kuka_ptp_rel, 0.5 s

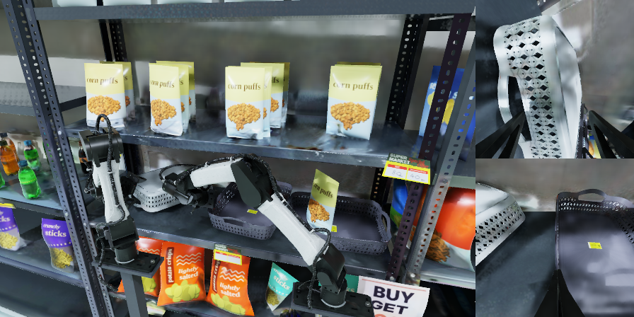R joints 71 143 121 -58 57 71, 298 125 84, 82 -18 -54, -14 -98 11, 0. L joints 49 92 27 22 55 -37, 310 452 74, 89 -23 -39, 30 -35 89, 94. Camera -597 -207 675, 89 23 -40, 25 -97 0

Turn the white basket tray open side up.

L: PTP_REL {A1 -3.11, A2 5.38, A3 -0.03, A4 10.10, A5 -0.87, A6 -6.24}
L: GRIP(94.0)
